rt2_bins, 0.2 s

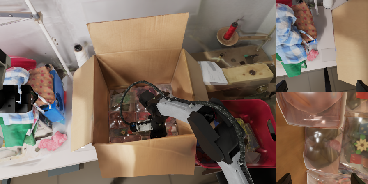R 277 -41 114, -27 7 -96, 96 8 -26, 81. L 280 356 505, 48 1 -88, 1 -100 -1, 93. Camera 57 29 965, 46 1 -89, 0 -100 -1

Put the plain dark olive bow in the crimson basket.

0 128 128 129 128 127 128 36 128 128 128 128 128 128 0
